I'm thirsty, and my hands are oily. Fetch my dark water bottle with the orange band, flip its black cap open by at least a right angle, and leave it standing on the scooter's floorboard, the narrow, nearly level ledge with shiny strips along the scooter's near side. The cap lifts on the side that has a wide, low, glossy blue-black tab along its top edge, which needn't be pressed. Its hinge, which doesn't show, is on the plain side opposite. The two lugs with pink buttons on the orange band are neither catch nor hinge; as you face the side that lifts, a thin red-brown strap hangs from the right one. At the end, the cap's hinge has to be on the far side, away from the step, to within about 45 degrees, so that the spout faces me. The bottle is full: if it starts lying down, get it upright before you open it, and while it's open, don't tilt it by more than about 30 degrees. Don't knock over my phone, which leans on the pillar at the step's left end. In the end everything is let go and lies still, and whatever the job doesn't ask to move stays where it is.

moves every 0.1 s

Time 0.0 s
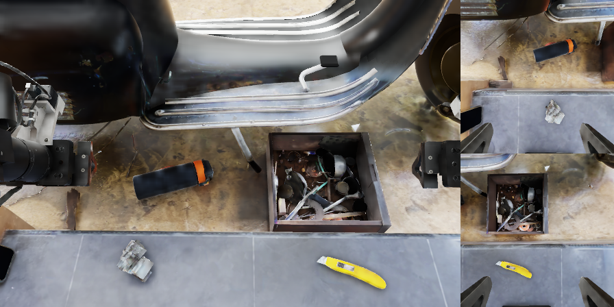C558 R586627325500590544600501498092 L429626327500589545600500499092

L504513506500505502500
L507527512500510505500
L510537517501514507500
L507523514504512507500
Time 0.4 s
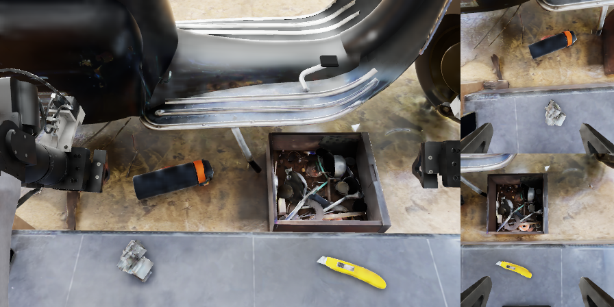C558 R586627325500590544600501498092 L432637330503592540600501491092

L505517517507513508500
L505518520508514509500
L508527521507517510500
L506519516506513508500
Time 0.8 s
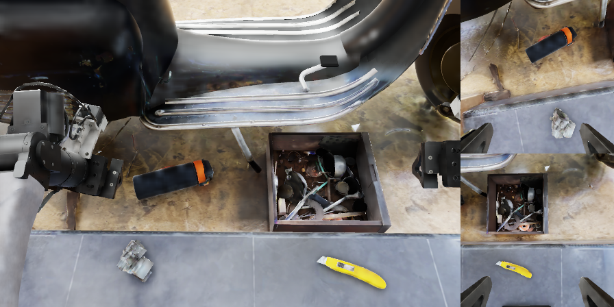C558 R586627325500590544600501498092 L434647334503591541597507479092

L505518518506513508500
L506521521506514509500
L508532522505517509500
L506525518503513508500
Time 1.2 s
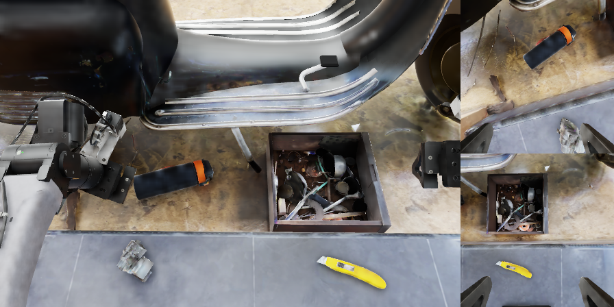C558 R586627325500590544600501498092 L437655338503590544593514467092

L505526520504514508500
L506528523505515509500
L509537523504517509500
L506528519502513508500
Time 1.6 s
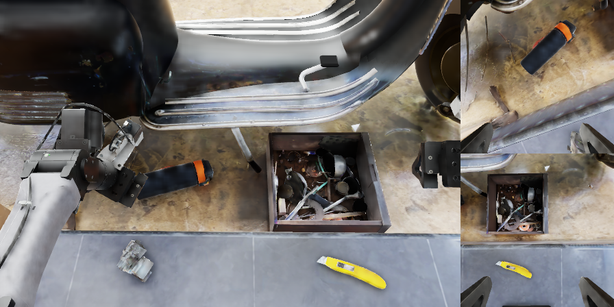C558 R586627325500590544600501498092 L439665343503590544587519455092

L506526520504514508500
L507526522505515508500
L509536522503517509500
L507529517502513507500
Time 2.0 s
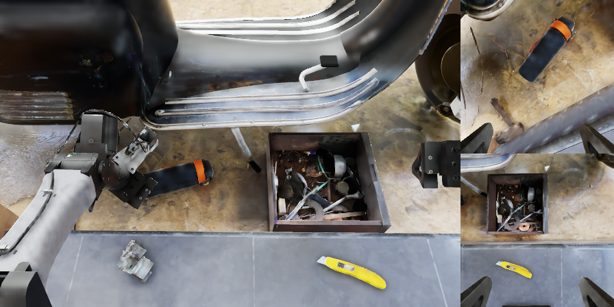C558 R586627325500590544600501498092 L441673347503589545580525446092

L507527518503514508500
L507528520504515508500
L510537522504517509500
L507530516502513508500
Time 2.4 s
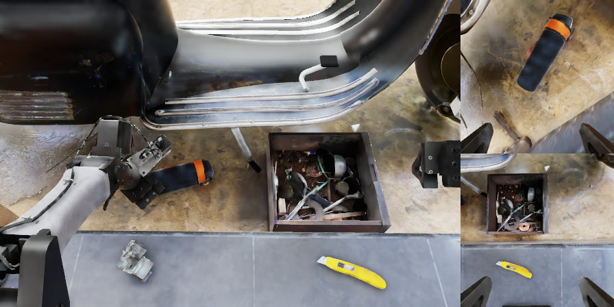C558 R586627325500590544600501498092 L444685353503589545570530435092

L507529517503514508500
L508527521504515508500
L510537522503517509500
L508530514502514507500
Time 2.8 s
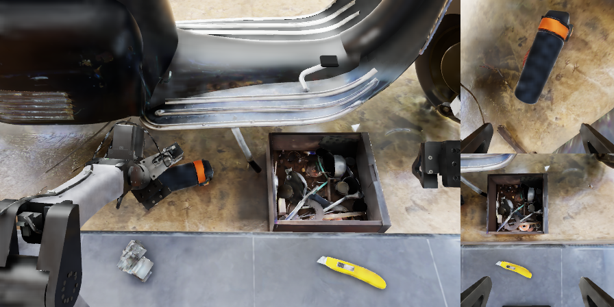C558 R586627325500590544600501498092 L447695358504589545559535427092

L507528515503514508500
L508529518504515508500
L509536519503516509500
L508529515502514507500
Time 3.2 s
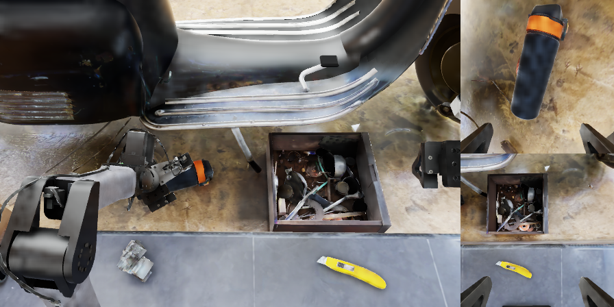C558 R586627325500590544600501498092 L449706361504589545547538420092

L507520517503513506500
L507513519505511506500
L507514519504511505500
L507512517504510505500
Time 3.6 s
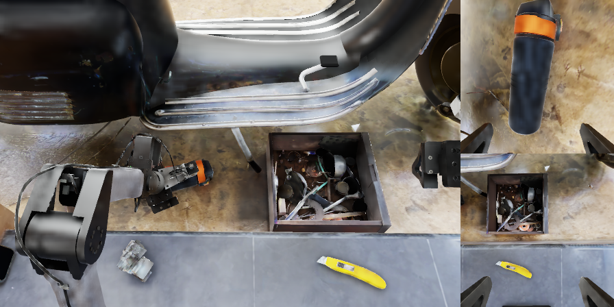C558 R586627325500590544600501498092 L451712363504589545538540417092

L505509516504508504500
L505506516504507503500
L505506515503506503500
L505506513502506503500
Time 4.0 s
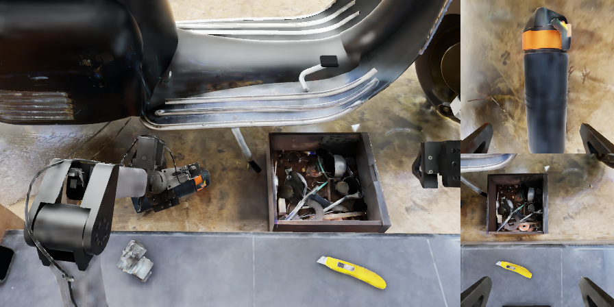C558 R586627325500590544600501498092 L452716366505589546532542415092

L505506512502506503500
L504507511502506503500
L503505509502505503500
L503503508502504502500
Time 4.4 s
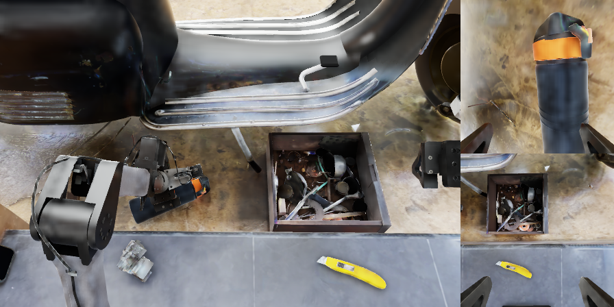C558 R586627325500590544600501498092 L452718367505588546529543415092

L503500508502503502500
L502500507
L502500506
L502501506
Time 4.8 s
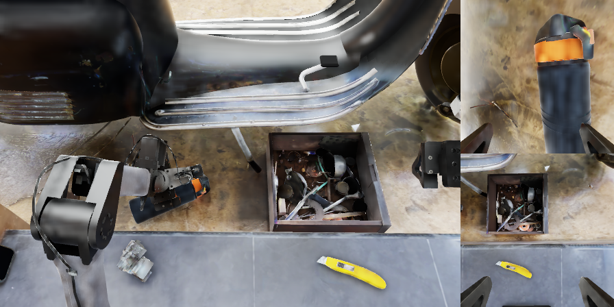C558 R586627325500590544600501498092 L453718368505588547527544415092

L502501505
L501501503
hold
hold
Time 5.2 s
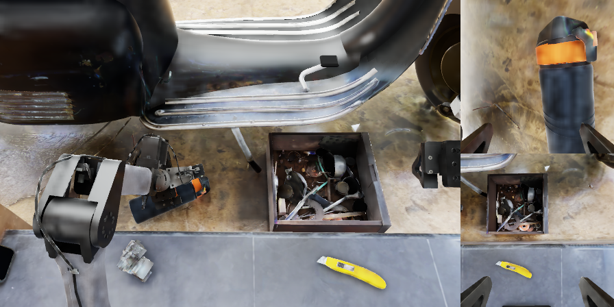C558 R586627325500590544600501498092 L453718368505588548526545415092

hold
L500502491496496500500
L499505482492493500500
L500513476488489501500
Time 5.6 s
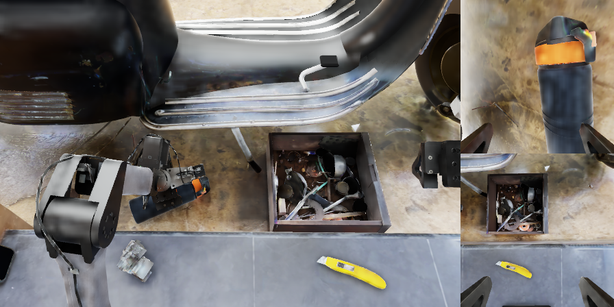C558 R586627325500590544600501498092 L453718368503589546527544414092

L500520472484486501500
L499527479484485501500
L497533484484485501500
L495525486487488500500
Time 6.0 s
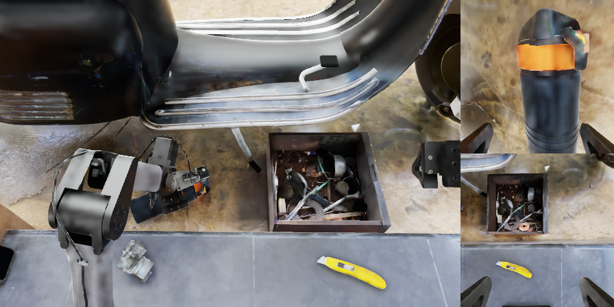C558 R586627325500590544600501498092 L455725366498593537535535413092

L495522488489490502500
L496519490492493503500
L497518493493494503500
L496518490493495504500
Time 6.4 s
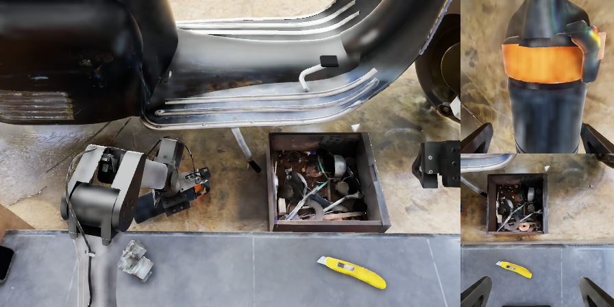C558 R586627325500590544600501498092 L455731366495594533537532413092

L495515492494495503500
L495513492494495503500
L495511492495495503500
L495511491495496503500
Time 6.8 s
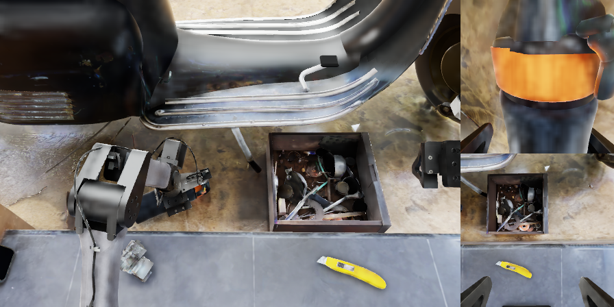C558 R586627325500590544600501498092 L454734367492595531538532413092

L495511491495496503500
L495512491494496503500
L495509490495496502500
L496506490495496501500
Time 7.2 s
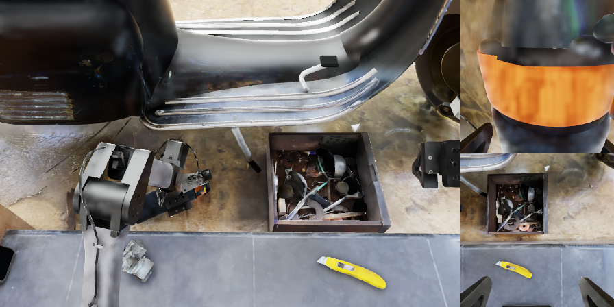C558 R586627325500590544600500498092 L454736368490595531538532413092

L496504489495496501500
L496504489495496501500
L496504489496497501500
L496504490496497501500
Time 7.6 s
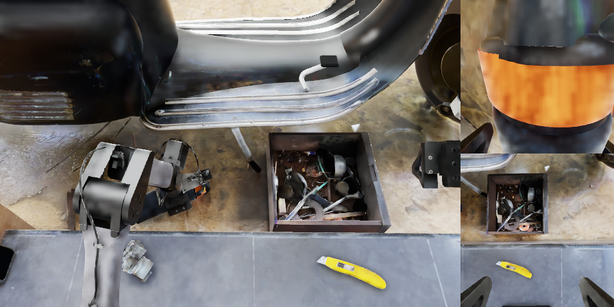C558 R586627325500590544600500498092 L454736368490595530539532413092

L497504490496497501500
L497503490496498500500
L498503493497499500500
L499502495
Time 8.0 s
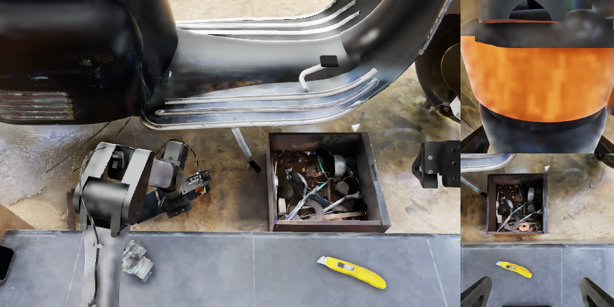C558 R586627325500590544600500498092 L453737366489595527540530413092

L499501497
L500501498
hold
hold
L500501499500500500460
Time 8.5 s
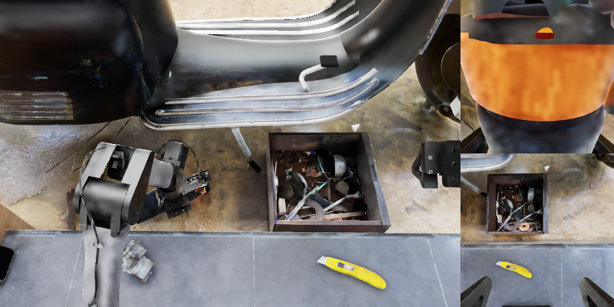C558 R586627325500590544600500498092 L453737365489596527540529413083

L500501499500500500460
L500500499500500500460
L499500500500500500460
L500500500500500500460
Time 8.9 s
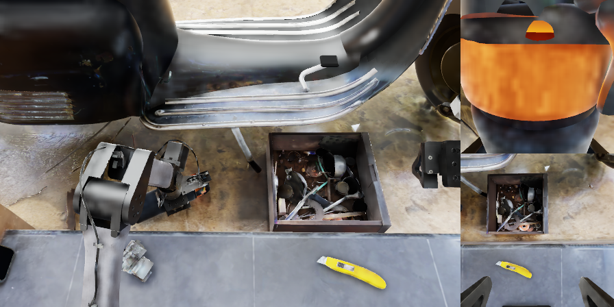C558 R586627325500590544600500498092 L453737365489596527540529413073

L500500500500500500460
L500491500
L500482500
L500471501500502500490
L500459501500503500490
L500446501501505499490
L502433507504508498490
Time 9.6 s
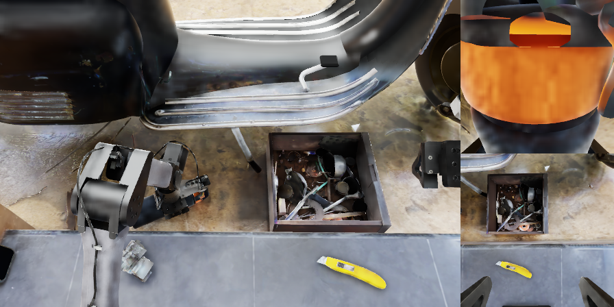C558 R586627325500590544600500498092 L453736359488598518539522411073

L506421519508511496490
L507428529512510496490
L506427530513511495490
L504440527512509496490
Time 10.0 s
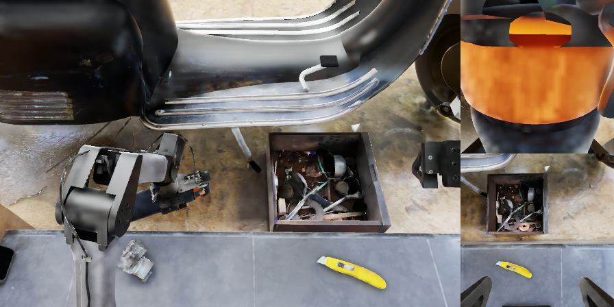C558 R586627325500590544600500498092 L454725359493598520533521408073

R487503508503495503500 L504435524511510494490
R474506515507491505500 L506427525513511492490
R475505514507491505500 L506432526513509493490
R474500514509491506500 L508432528514508493490
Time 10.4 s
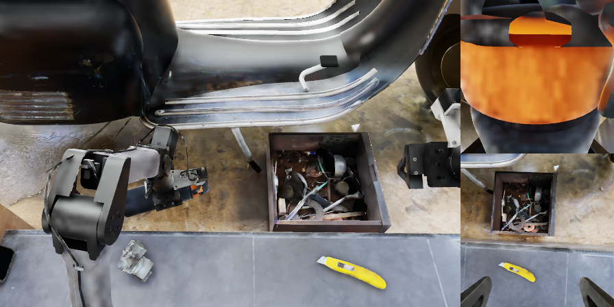C558 R582632327496590543600502504092 L454718358497598518528519406073

R471495517512490508500 L511429528515509491490
R461497520514487510500 L514421527515509487490
R467496516512489508500 L512425529516508489490
R479492511510494506500 L510432532517506491490
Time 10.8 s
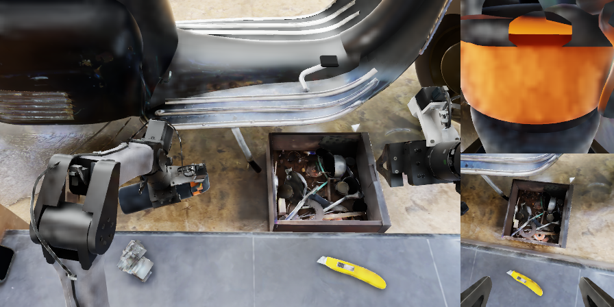C558 R574634332486586549599508515092 L455710357505598518525516404073

R482489511510495506500 L511435533518506491490
R473493513511491508500 L515428530517506487490
R475495510510492508500 L513430530517505488490
R481493507508494506500 L511432531518504490490
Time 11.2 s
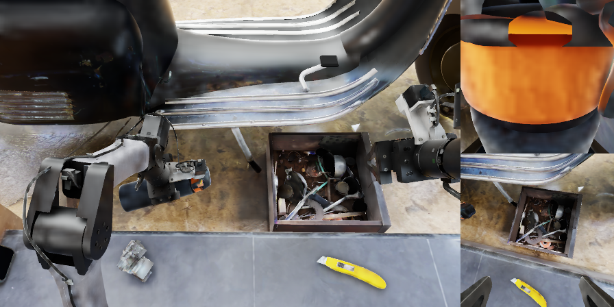C558 R569635336480583552597511520092 L457706357510598518524515404073

R478491510510492507500 L515424533520505487490
R480490508510493506500 L514430531519504489490
R482491505508494506500 L512434530518504490490
R481491506509493506500 L513430530519504489490
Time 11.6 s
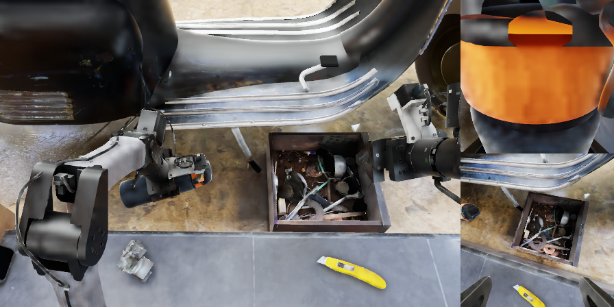C558 R566636338475580554596513525092 L459702358515597519524515404073

R484490505508494505500 L512434530518504490490
R476494508510490507500 L518423529519504485490
R480492507509492507500 L517425530520504486490
R483491504508493506500 L515429530520503487490
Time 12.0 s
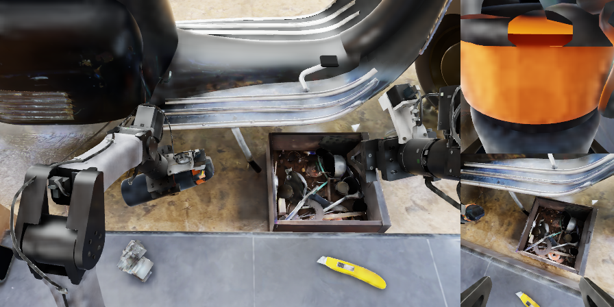C558 R562637340469577556594516530092 L460697358521596520524515404073

R488487502507495504500 L512436529519503490490
R480491506510491506500 L517427528519503485490
R481492504509492505500 L516429527519502486490
R483492503507492505500 L515430528520502487490
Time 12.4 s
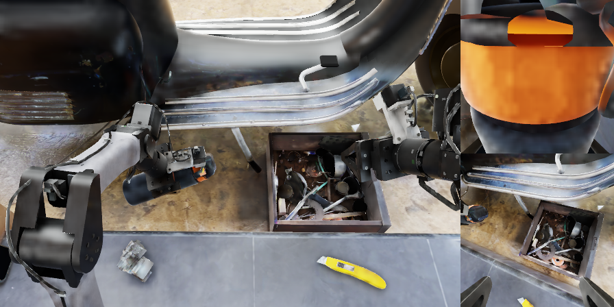C558 R559638341465575557593518533092 L462695358525595520525514404073

R489487502507494503500 L513433529520502489490
R486488504508493504500 L515430528520502487490
R487489503508493504500 L514432527519502487490
R488490502507494503500 L513433528519502488490
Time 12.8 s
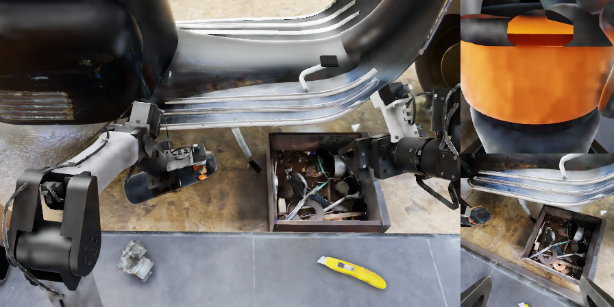C558 R558638342463572558591518536092 L463693358528594521525514404073

R490491500506495503500 L512434528519501489490
R482494504509490505500 L520423528521501483490
R482494503508490505500 L520424527521501484490
R484492502508491505500 L519425527521501485490
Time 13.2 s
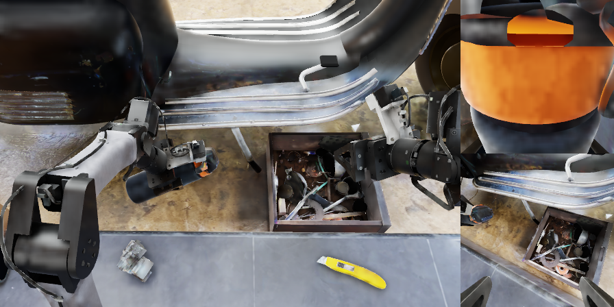C558 R556639343459570558590520540092 L464690358532592522527514405073

R488488501507493503500 L515431527520502487490
R482493505510489506500 L522423526520501482490
R483494504509490505500 L521425525520502483490
R485494502508491505500 L519426526521502484490
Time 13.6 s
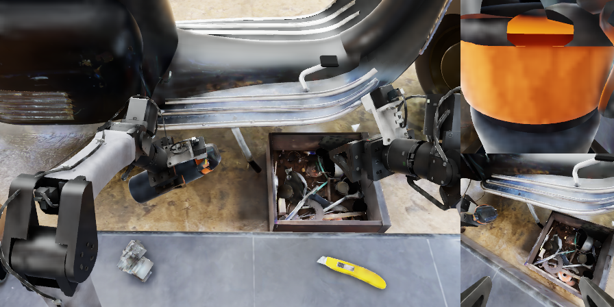C558 R554640344454567559587521544092 L466688358537590523529512405073

R488489502507493503500 L516428526521502487490
R490489501506494503500 L514431526521502488490
R491491500505495502500 L513433526521502489490
R491491499505496502500 L514433526521503489490
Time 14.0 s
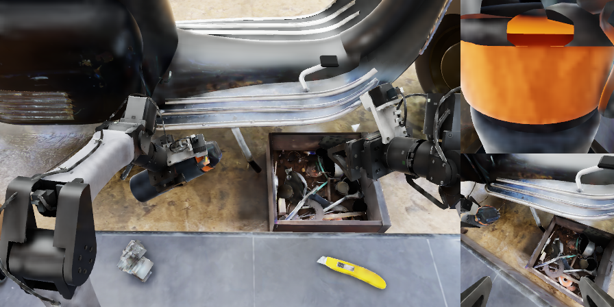C558 R553639345452564559586521547092 L467685359539589525529513405073

R491494500505495502500 L515434525520502488490
R486499503508490505500 L524433520519501482490
R481503507511486508500 L531440512515501477490
R485501506510488507500 L527458506510501480490
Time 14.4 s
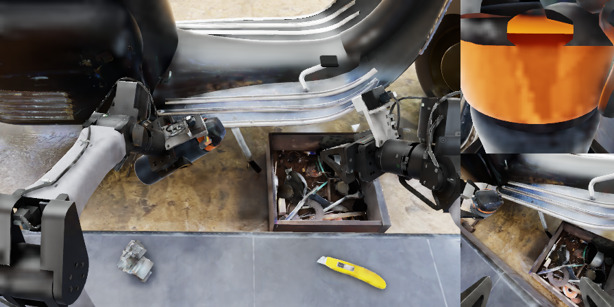C558 R548640345443559558580522556092 L472670364550579536533521408073

R484500510512487508500 L532464503509501478490
R482501513514485510500 L538464501509501476490
R479508515514482511500 L544461499510500472490
R477510516515480512500 L549455499511501469490
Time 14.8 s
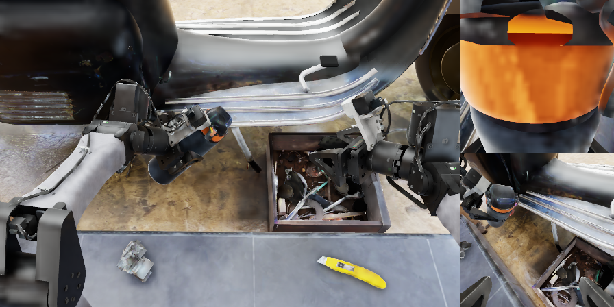C558 R542643348430546554568522570092 L479665363561568540541515410073

R477506516517479513500 L552450500513501467490
R476503515518479513500 L552446502515501466490
R477502514519479513500 L550443503516501466490
R477503513519479513500 L549440503517501466490
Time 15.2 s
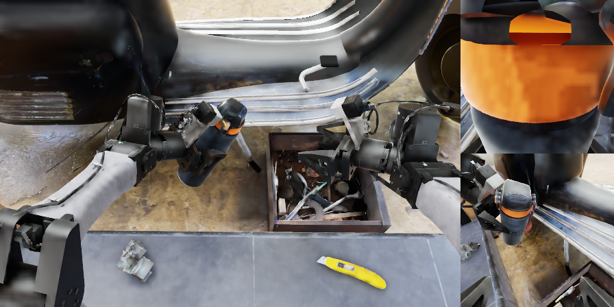C558 R536647353415529544550519584092 L491660362575550544548504412073

R478503511518480512500 L546437503518501468490
R479502508516481511500 L540437502519501470490
R482500506513484510500 L534438501520501473490
R488499503508489507500 L523446501519501479490
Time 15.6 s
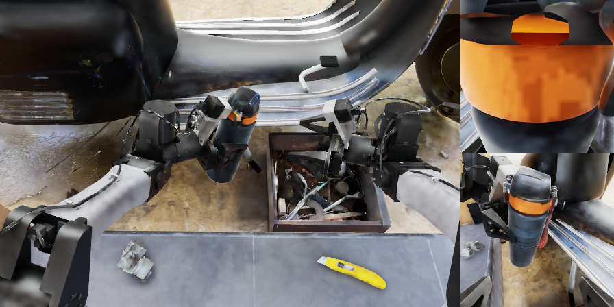C558 R530649356406514532533509594092 L502653362583530547550496414073

R491499502506491506500 L519452501518500482490
R492500503504493505500 L517457501517500484490
R492504504502493505500 L516462500516500486490
R493506505500494504500 L515466500516499487490
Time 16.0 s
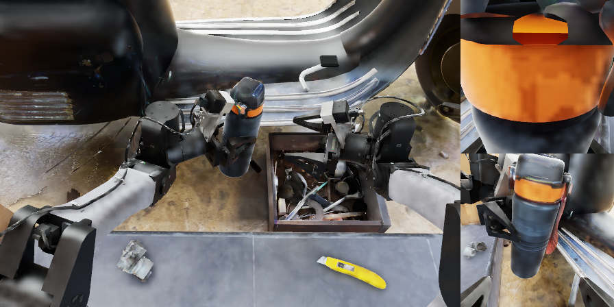C558 R527649356404507525526503597092 L506646362586519548549493413073

R494505505500495504500 L513470501515498488490
R495503505500496503500 L512473502515498489490
R495502506500496503500 L511475504514497489490
R495503506500496503500 L509477505514496490490
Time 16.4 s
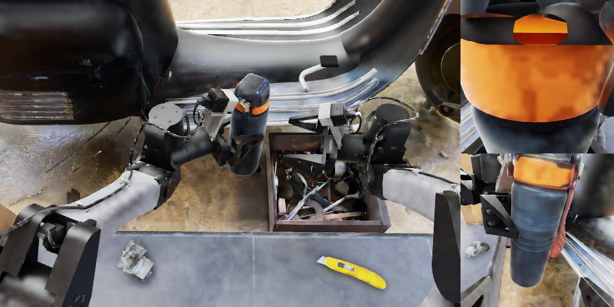C558 R526650356402504521521500598092 L509643361588513546548492412073

R497502507499497502500 L506480505513495491490
R498501507 L503481505513495493490
R499499507 L501482506513495494490
R499499507 L501483506513495494490
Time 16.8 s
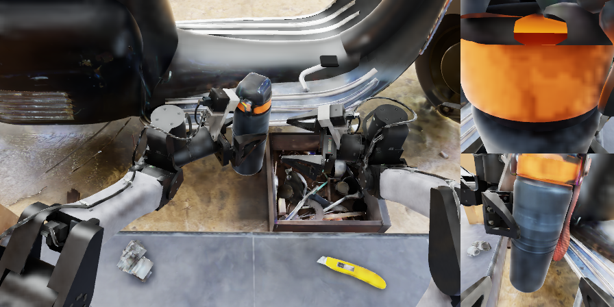C558 R525650356402502518518499598092 L510642361588511546547490412073

R499501507496501501500 L501483505513495495490
R500501507496501501500 L501483505513496495490
R500502506497501500500 L501483505513496495490
R500502505 L501480504513497495490
